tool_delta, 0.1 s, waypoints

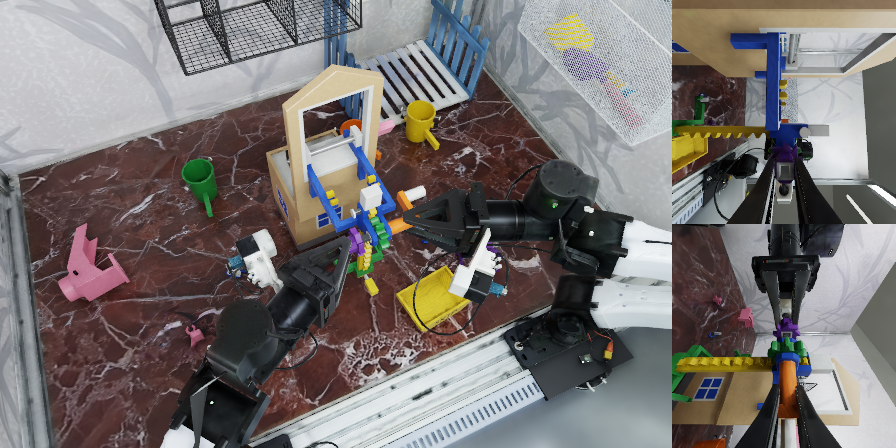R 105 572 347, -100 -1 -2, 1 -100 0, 17. L 9 572 301, 60 0 80, 0 -100 0, 20. Camera 857, 0 86 51, 100 0 0

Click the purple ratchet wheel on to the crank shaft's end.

R501499500500501500483 L500502504500500500480
